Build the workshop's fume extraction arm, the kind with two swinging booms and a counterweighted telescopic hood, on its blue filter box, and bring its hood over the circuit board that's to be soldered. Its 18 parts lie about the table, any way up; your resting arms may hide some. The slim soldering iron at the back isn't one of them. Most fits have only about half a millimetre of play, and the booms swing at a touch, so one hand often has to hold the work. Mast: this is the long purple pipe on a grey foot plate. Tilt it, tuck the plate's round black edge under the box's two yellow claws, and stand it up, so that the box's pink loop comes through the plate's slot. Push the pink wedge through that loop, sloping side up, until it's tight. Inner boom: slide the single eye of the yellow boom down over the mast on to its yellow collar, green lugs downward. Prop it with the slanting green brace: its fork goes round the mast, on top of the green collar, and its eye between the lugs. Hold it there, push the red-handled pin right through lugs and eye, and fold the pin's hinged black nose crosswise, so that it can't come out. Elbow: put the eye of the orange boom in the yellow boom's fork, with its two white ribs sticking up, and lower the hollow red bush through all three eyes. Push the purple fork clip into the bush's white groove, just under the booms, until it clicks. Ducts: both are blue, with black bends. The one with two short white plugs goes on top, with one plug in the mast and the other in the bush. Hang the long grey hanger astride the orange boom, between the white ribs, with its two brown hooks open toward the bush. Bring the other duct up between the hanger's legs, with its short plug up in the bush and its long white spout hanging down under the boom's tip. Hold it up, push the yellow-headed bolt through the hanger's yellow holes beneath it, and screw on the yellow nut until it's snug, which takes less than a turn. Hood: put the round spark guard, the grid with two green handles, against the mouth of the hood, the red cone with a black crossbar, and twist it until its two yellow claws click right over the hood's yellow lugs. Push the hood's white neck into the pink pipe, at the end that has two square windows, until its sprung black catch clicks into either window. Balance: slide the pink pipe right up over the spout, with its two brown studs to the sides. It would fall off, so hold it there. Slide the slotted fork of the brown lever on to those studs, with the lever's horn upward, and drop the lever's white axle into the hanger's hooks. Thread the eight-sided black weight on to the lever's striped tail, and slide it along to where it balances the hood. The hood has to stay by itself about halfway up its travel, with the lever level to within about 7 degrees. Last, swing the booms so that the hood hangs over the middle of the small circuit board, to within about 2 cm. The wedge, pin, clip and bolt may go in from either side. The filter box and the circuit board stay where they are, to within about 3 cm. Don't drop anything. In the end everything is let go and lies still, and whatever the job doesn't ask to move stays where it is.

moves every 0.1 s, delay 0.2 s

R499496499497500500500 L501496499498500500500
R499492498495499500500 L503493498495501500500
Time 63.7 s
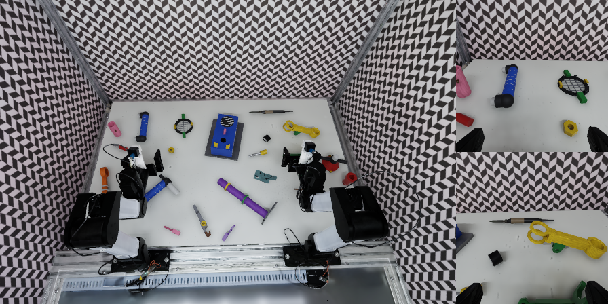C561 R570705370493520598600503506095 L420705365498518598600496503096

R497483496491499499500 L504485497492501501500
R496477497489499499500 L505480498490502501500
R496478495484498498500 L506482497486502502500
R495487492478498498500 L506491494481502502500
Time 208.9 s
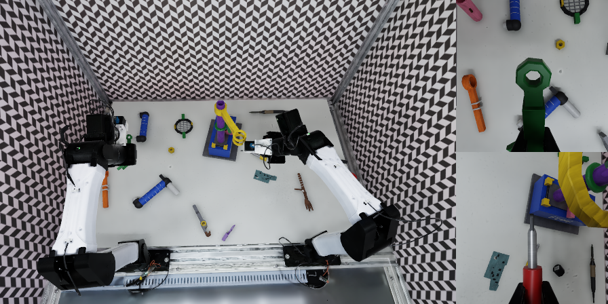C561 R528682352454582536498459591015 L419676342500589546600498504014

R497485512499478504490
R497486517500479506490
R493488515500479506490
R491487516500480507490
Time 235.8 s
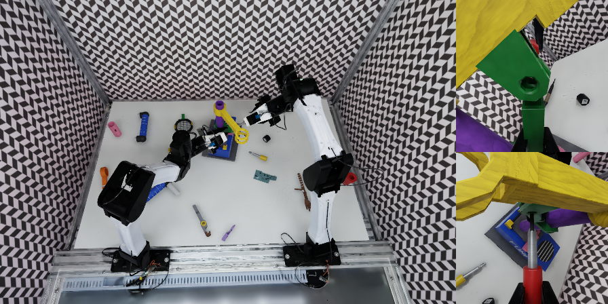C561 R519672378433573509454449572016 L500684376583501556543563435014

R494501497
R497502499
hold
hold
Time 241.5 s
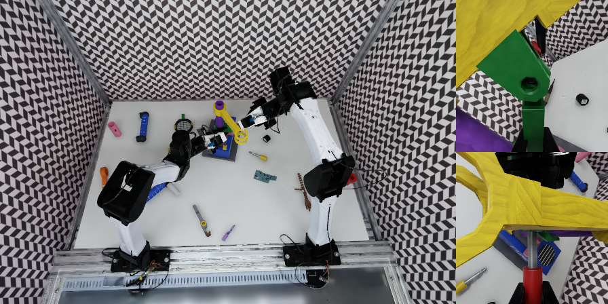C561 R516672375434575511454449573015 L500684376583501555543563435014

R495500497
R495500497
R495500498
R495500498
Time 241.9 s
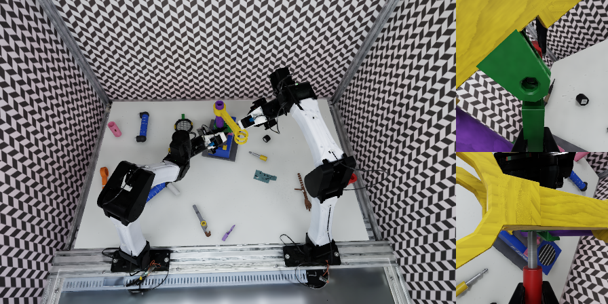C561 R516672375434575511455450574015 L500684376583501555543562435014

R496500498
R495500498
R495500498
R495500498
R496500498
R496500498
R495500498
R496500498
R496500498
R498500500502499499490
R501500501
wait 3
R499499500
R498499499
R497499499
R495499498
R495500497
R494500497
R494500497
R494500497
R494500497
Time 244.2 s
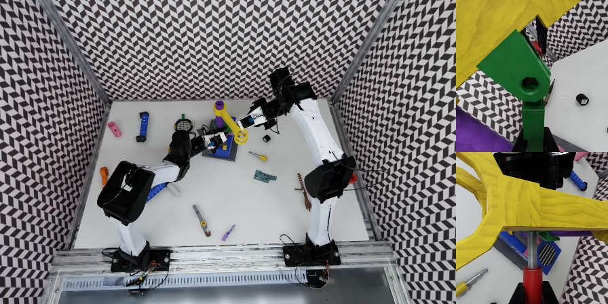C561 R515672375435575511455449574015 L500684376583501555543562435014

R494500497
R494500497
R495500497
R494500497
R494500497
R495500497
R495500497
R495500497
R494500497
R494500497
R498500499
R500500501500499501490
R501500501
hold
R502501502
R500501501
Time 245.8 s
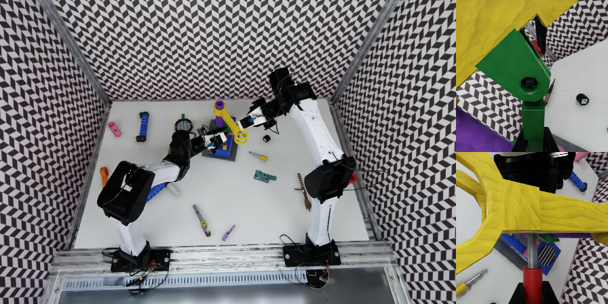C561 R515672375434575511455449573015 L500684376583501555543563435014

R498501499
R497501499
R497501499
R497501499
R496501498
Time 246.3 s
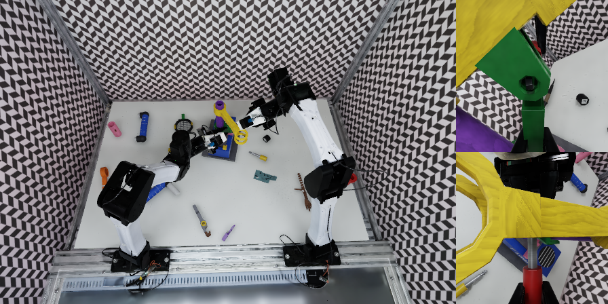C561 R514672374434575511454449573016 L500684376583501555543563435014

R496501498
R496501498
R496501499
R496501499
R496501499
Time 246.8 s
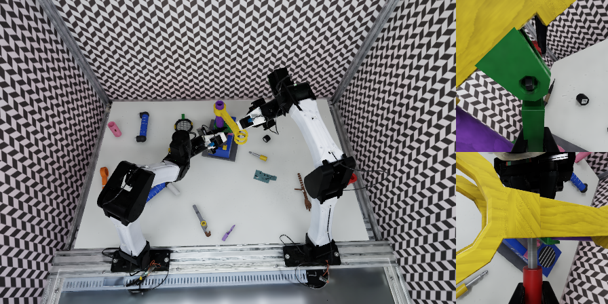C561 R514672374434575511455450574015 L500684376583501555543563435014

R496501499
R496501499
R496501499
R496501499
R496501499
R496501499
R496501499
R496501499
R493501496
R490500494500500500490
R489500494
R487500493500500499490
R485500492
R484500491
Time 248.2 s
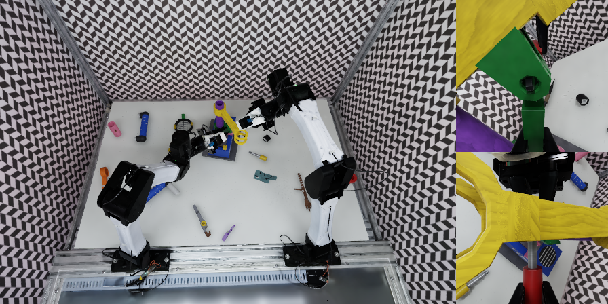C561 R514672374435575512456450575015 L500684376583501555543562435014

R483501491
R482501490
R482501490499497502490
R490501494
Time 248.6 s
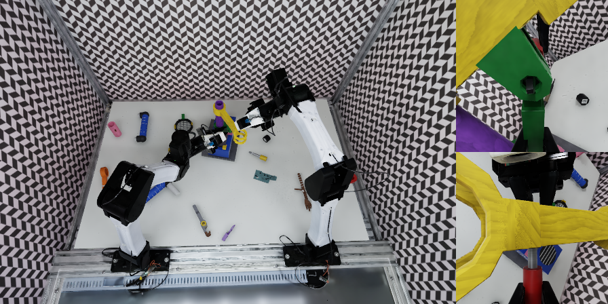C561 R513672373436576513456450575015 L500684376583501555543562434014

R503501500
R502501500
R502501500
R502500500
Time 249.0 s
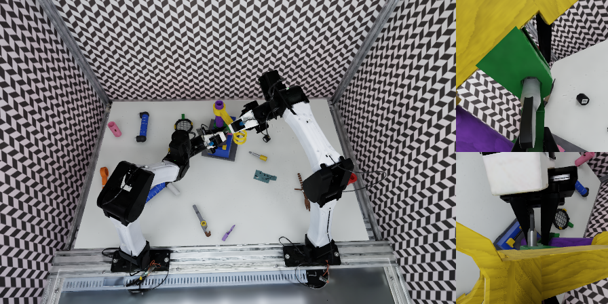C561 R508672371435576511455451574016 L500684376583501555543562434014

R502501500
R502501500
R502501500
R502500500
R502501500
R502500500
R502500500
R502500500 L500500501500500500514
R502500500 L500500501500500500514
R502501500 L500500501500500500512
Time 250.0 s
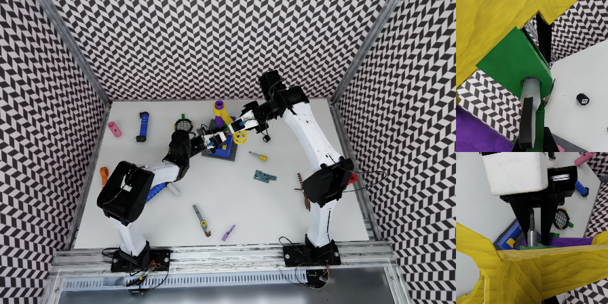C561 R508672371435575511455451574016 L500684376583501556543562435014

R506501500 L503497497498503498500
R506501501 L504496496498504497500
R505500501 L504496496498504497500
R505500500 L503496496498504497500
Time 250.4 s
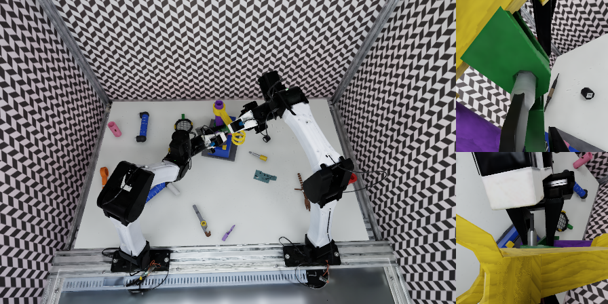C561 R508672371434574510456450574016 L499685378581502558543565438026

R505501500 L503497497498503497500
R505500500 L502498497499503498500
R505500500 L502498498
R504500500 L501498499
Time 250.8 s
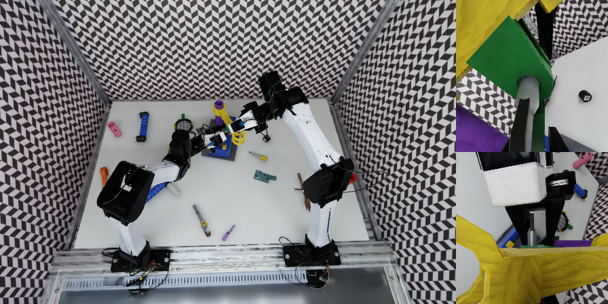C561 R508672371434574510456450574016 L499684377582502557543563435026

R504500500 L500497499
R503500500 L500498500
R503500500
R503500500
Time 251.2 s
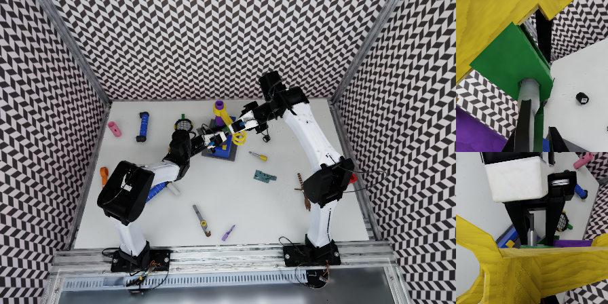C561 R508672371434574510455450574016 L500684376583501555543562434026

R503500501
R502500501
R502500501
R502499501
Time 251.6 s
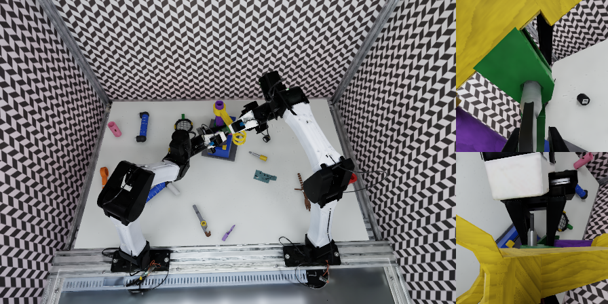C561 R508672371434574510455450574016 L500683376583501555543563435026

R502499501
R502499501
hold
L494500497
L489500494
L483500488
L478498482
L483483470501500501500
L491471460502501501500
L497467458502501502500
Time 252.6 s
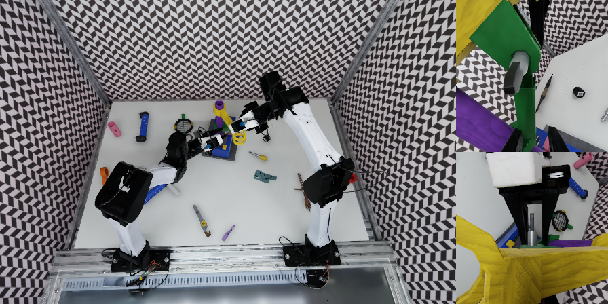C561 R508672371434574510455450574016 L496686374583503556543561434026

L500473460500501503500
L499491475497499504474
L497506487495498504474
L496514495495498504491
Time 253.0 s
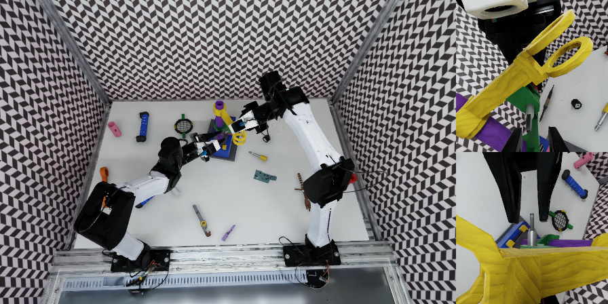C561 R508672371434575510455450574016 L496673362584499554542565437018

L498517494494500504500
L498516494494500504500
L498516494494500504500
L498516494494500504498
L498516494495501504498
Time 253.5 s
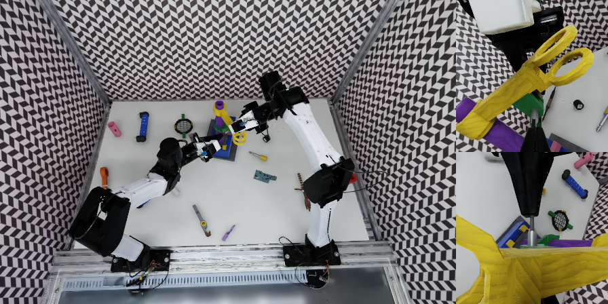C561 R508672370434575510455450574016 L495671362583499556543565438003

L499516495495501503498
L499516495495501503498
L499516495495501503498
L499516495495501503498
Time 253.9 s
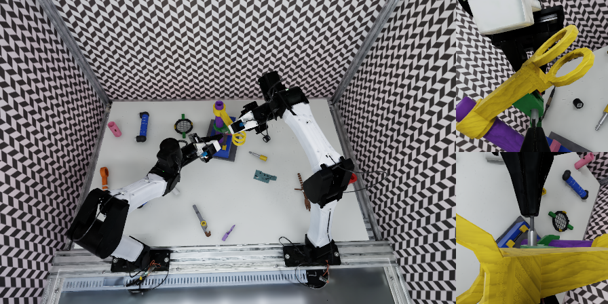C561 R508672370434575510454450574015 L495671362582499557543565438003

L499516495495502503498
L499516495495502503498
L499516495495502503498
L499516495495502503498
L499516495495502503498
L500516495495502503498
L500516495495502503498
L498519500495502503498
L497522507496501502498
L498525510496502502498
L498528514496502502498
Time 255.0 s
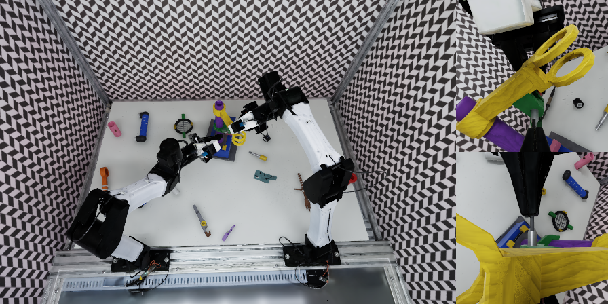C561 R508672370434575510454450574015 L495671362582499557544565438003

L497530517495501502498
L497531520494499503498
R497500498 L496531520494498504498
R496501497 L495531519493497505498
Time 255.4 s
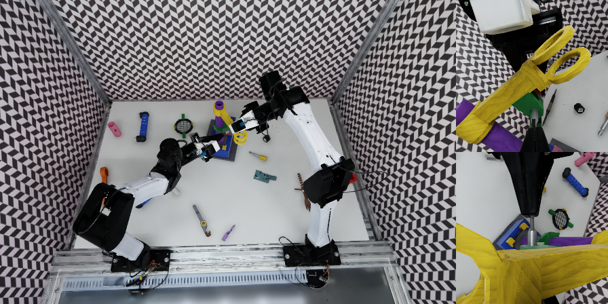C561 R509672371435575511455450574015 L496672362585495553543566438003

R496501497 L494533521492496505498
R497501498 L494535523492495505498
R497501498 L494536526491495505498
R497501498 L494537528490494506498
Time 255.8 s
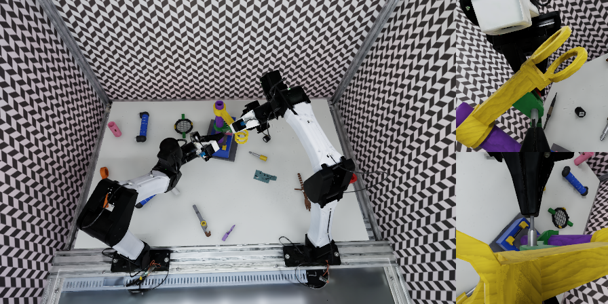C561 R509672371435575512455450574015 L496672363586492550542566438003

R497501497 L494537527489493506498
R496501497 L493537526489492506498
R496501496 L493537525488491506498
R496501496 L493537525488491506498
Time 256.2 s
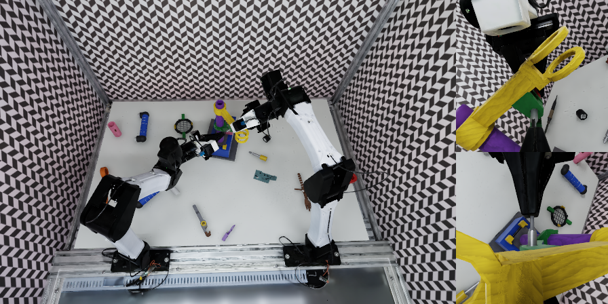C561 R510672372435575513455449574015 L497672364587491548541567439003

R496501496 L493537525488491506498
R496501497 L493537525488491506498
R496501497 L493537525488491507498
R496501497 L493537525488491507498
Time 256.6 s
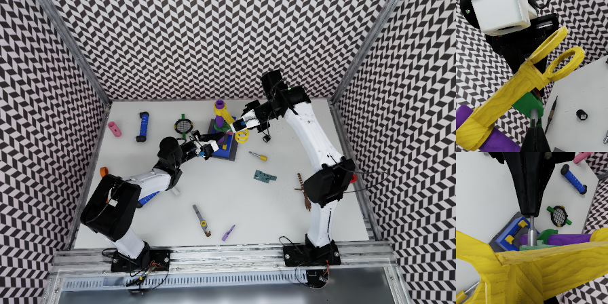C561 R510672372435575513455449574015 L497672364587490548541568439003

R496501497 L493537525488491507498
R496501497 L493537525488491507498
R496501497 L493537525488491507498
R496501497 L493537525488491506498
R496501497 L493537525488491506498
R496501497 L493537525488491506498
R497501497 L493537525488491506498
R497501498 L493537525487491507498
R497501498 L493537525487491507498
R497500498 L493537525487491507498
R497501498 L493537525487490506498
R497500498 L493537525488490506498
R497501498 L493537525487490506498
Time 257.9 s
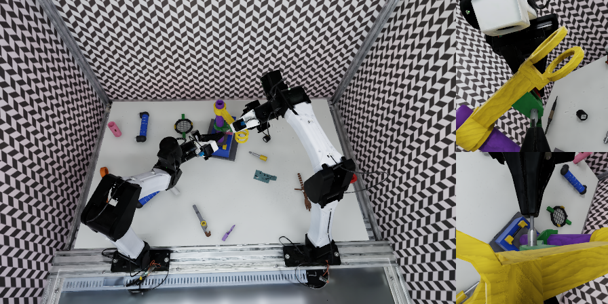C561 R510672372435575513456449574015 L496672364588490547541568439003

R497500498 L493536525488490506498
R497501498 L500500500500500500498
R497500498
R497501498
L499502504
L500502504
L500502504
L500502504
L500502504
L500502504
L500502504
L500503504
L499503503500498502498
L499504503501498504498
L498506503501498505498
L498507502501498506498
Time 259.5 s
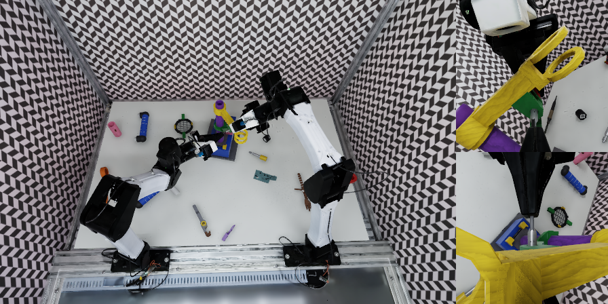C561 R509672371435575512456450574015 L496672363588490547540568439003

L498508502502497507498
L499509501502497508498
L499511501503497508498
L499512501503497509498
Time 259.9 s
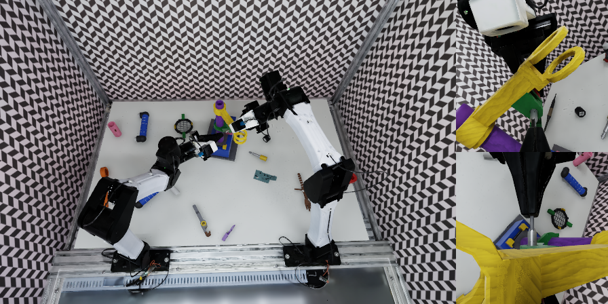C561 R509672371435575511456450574015 L495672363588493548539569439003

R502499501 L500513501503498509498
R502499501 L500514500502498509498
R503499501 L500515500502498509498
R503500501 L500517500502498510498
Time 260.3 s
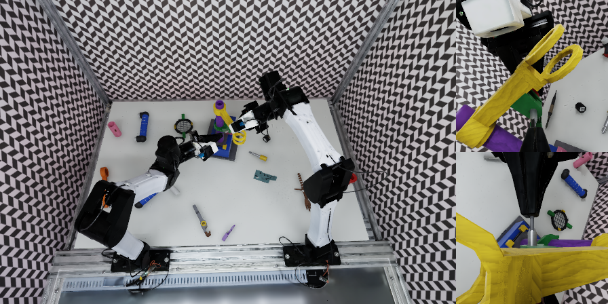C561 R508672371434574511455449573015 L495672362587495548537571440003

R503499501 L500518499501498510498
R503500501 L500518499500499509498
R503500501 L500517499500499508498
R503499501 L500517499499500507498
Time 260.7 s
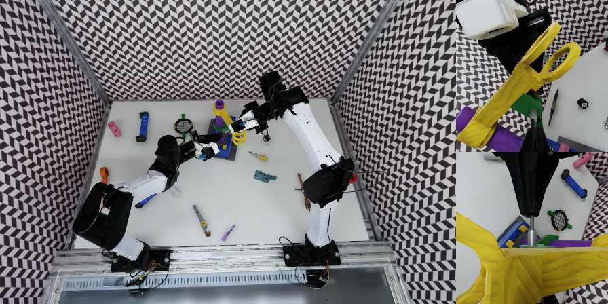C561 R508672371434574511455449573015 L495672362586497550535574443003

R503500501 L500516499499500506498
R503500501 L500517499499500506498
R503499501 L500516499498500505498
R503500501 L500516499497500505498
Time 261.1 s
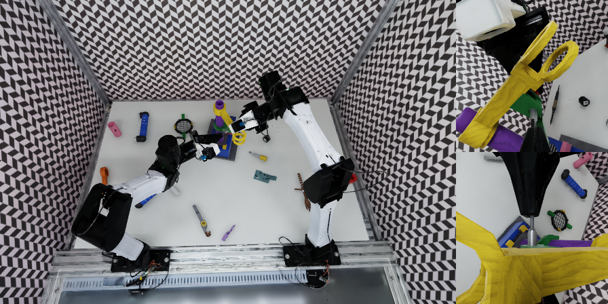C561 R508672371434574511455449573015 L495672362586498551534576445003

R503499501 L500516499496500504498
R503500501 L500516499495501504498
R503500501 L500516499495501503498
R503500501 L500516499495501503498
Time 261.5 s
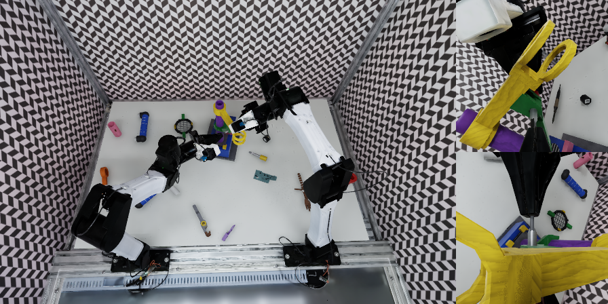C561 R508672371434574511455449573015 L495672362586499551533578447003

R502500501 L501516499495500503498
R502500501 L501516499495500503498
R502500501 L499519498494501503498
R502500501 L497523496492501504498
R502500501 L496526494491501505498
R502500501 L496530492490501505498
R502500501 L501529494490502505498
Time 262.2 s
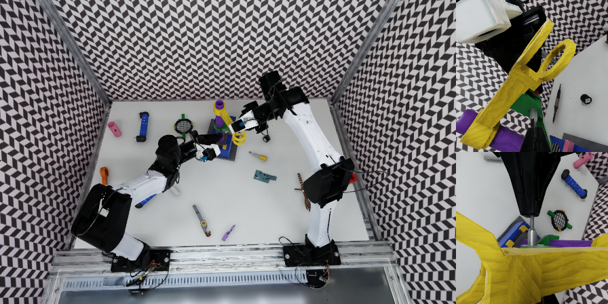C561 R508672371434574511455449574015 L495672362586499551532578447003

R503500502 L506529496490502505498
R503500502 L509529499490502504498
R503499502 L511528503490502504498
R502500502 L509524504490501504498
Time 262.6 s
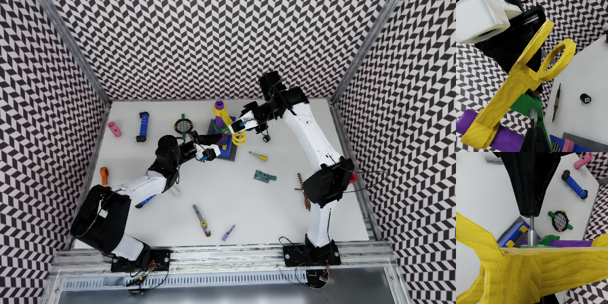C561 R508672370434574510455450574015 L495672362586499551532579447003

L506520505490501504498
R498499501 L502516504490501504498
R498499501 L501512504491501504498
R497499500 L501508505491500503498
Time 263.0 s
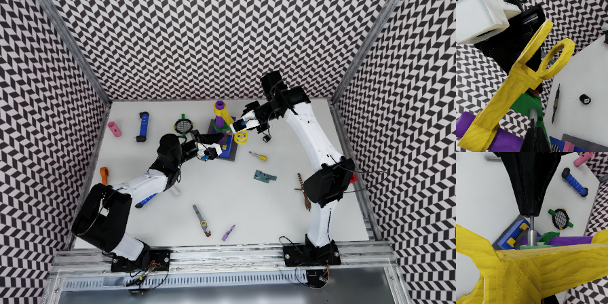C561 R509672371434575511456450575015 L496672363586500550531578446003

R497499500 L503505506492500502498
R497499500 L507504507492500501498
R497499500 L508503509493500500498
R497500500 L509502509494500500498
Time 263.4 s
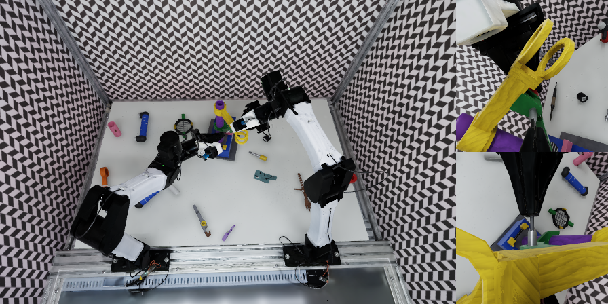C561 R510672371435575511456451575015 L496672363587504550528578444003

R496500500 L509502509494499499498
R496500499 L508502509494499498498
R496500499 L505502508495499498498
R496500499 L502502507495498498498
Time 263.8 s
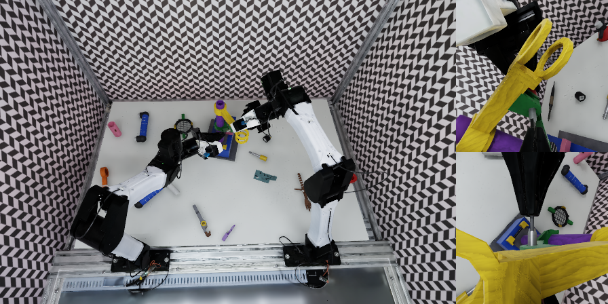C561 R510672372435575512456450575015 L497672363587506549526578443003

R496500499 L500502506495498498498
R496500499 L498502505495498498498
R496500499 L498502505495498498498
R496500499 L499502505495498498498
R496500499 L500502504495499498498
R496500499 L500502505495499498498
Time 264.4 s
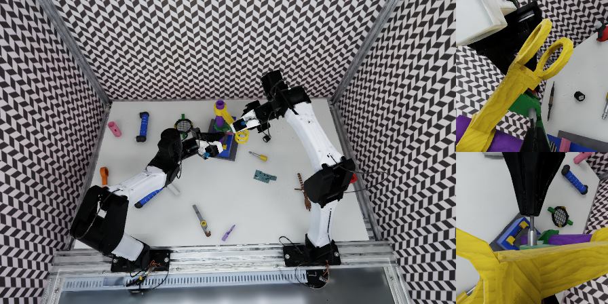C561 R510672372435575512456450574015 L497672363587507549526578443003

R497500498 L499502505495498498498
R497501498 L500502505495498498498
R497500498 L500502505495498498498
R498501498 L500502505495498498498
R498501498 L500502505495498498498
R498501498 L500502505495498498498
R498501498 L500502505495498498498
R498501498 L500502505495498498498
R498501498 L500502506495498498498
R498501498 L500501505496498498498
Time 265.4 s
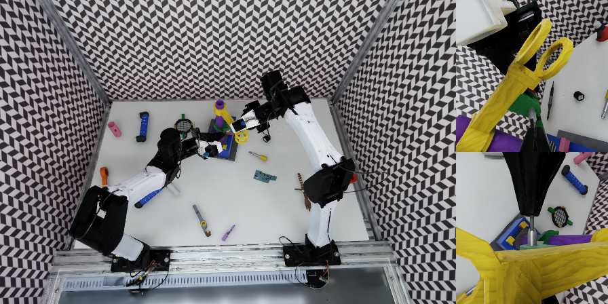C561 R510672371435575512455450574015 L496672363587507548526578443003

R500500499 L500501506496498498498
R501500500 L500501505495498498498
R501500501500500501514 L500501505495498497498
R501500501500500501514 L500502506496498498498
R501500501500500501512 L500501506496498498498
R512502509501504499500 L500502505495498498498
R513502511501505499500 L500502505495498498498
R513502511501505499500 L500501505496498498498
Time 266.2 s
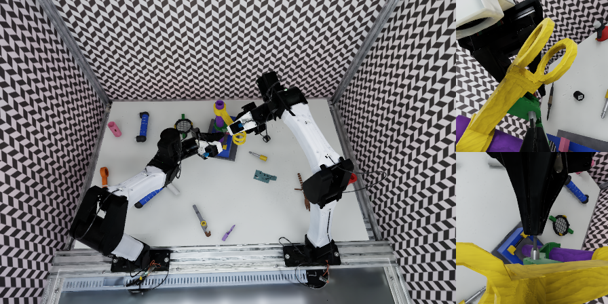C561 R506672369434574508453450573028 L496672363587507548526577442003

R513502510501504499500 L500501505497498498498
R512502509501504498500 L499502504
R509502508501503498500 L499502503
R507502506501503498500 L499502503
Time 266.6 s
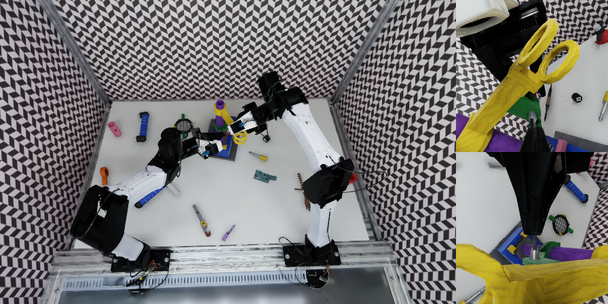C561 R507672369433574509454450573028 L497672363587507548527575440003

R506502506501503498500 L498502502
R505502505501502498500 L498502502
R504501505501502498500 L498502502
R503501504 L498502502
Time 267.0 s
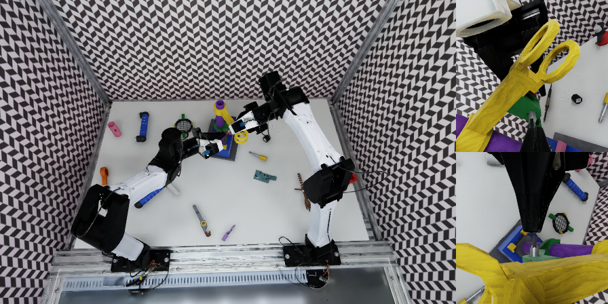C561 R508672370433574509455450574028 L497672364587506548528574439003

R502501503 L498502502
R501500503 L498502502
R501499502 L498502501
R500499502 L498502501
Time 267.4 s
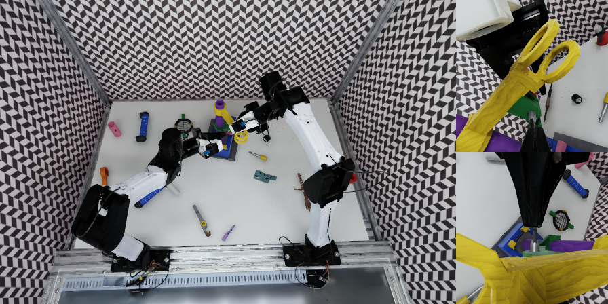C561 R509672370435575510455451574028 L497672364587506548528574439003

L498502501
L499502501
L499502501
L499502501
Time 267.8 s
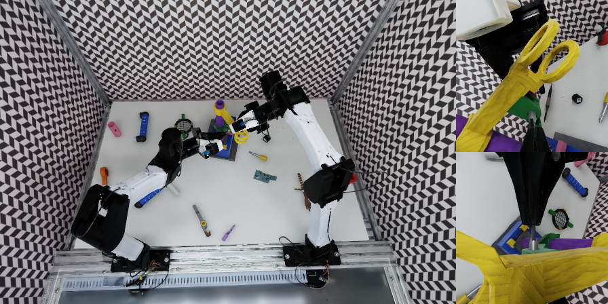C561 R509672371435575511455450574028 L497672364587506549528574439003

R500502500 L499502501
R500502500 L499502501
R500502500 L499502501
R500502500500500500472 L499502501
R499502500500500500472
R499503499499500500485
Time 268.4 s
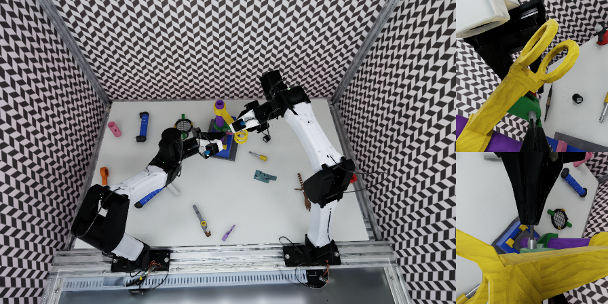C561 R509671371435575511455450574022 L497672364587506549528575440003

R499503500499500500486
R499502499499500500485
R500502500
R500502500
R499502499
R499502500
R500502500
R500502500
R500502500
R500502500
R500502500
R500502500
R500502500
R500502500
R500502500
R500502500 L499501501500500501514
L499501500500500501508
L500499499500501500505
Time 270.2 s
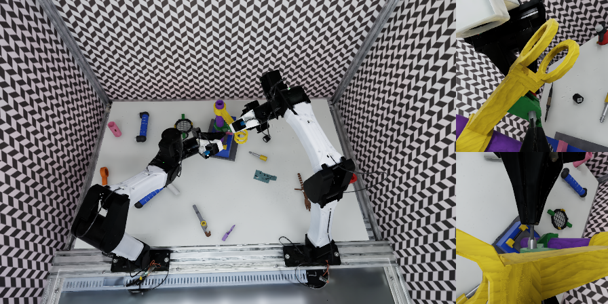C561 R509671371435575511455450574015 L497672364587506549528575440003

L508474490507507495500
L511457488513509492500
L511457489513509492500
L509459490512508493500
